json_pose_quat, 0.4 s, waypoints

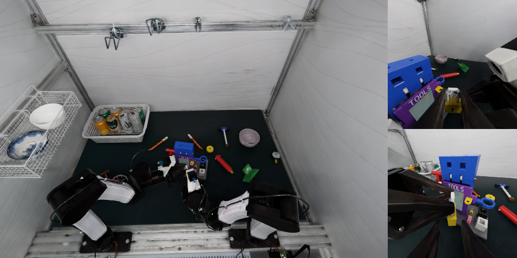R 226 -34 118, 93 32 -20, 31 -95 -5, 35. L 248 -21 160, 33 -94 -4, -95 -33 -1, 24. Camera -138 -58 879, 65 -1 -76, -2 -100 -1
{"right": {"position": [0.226, -0.034, 0.118], "rotation": [0.118, -0.766, -0.109, -0.623], "gripper": 0.035}, "left": {"position": [0.248, -0.021, 0.160], "rotation": [0.400, 0.584, -0.420, 0.567], "gripper": 0.024}}

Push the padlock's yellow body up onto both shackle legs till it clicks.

{"right": {"position": [0.232, -0.033, 0.115], "rotation": [0.124, -0.765, -0.115, -0.622], "gripper": 0.036}, "left": {"gripper": 0.019}}
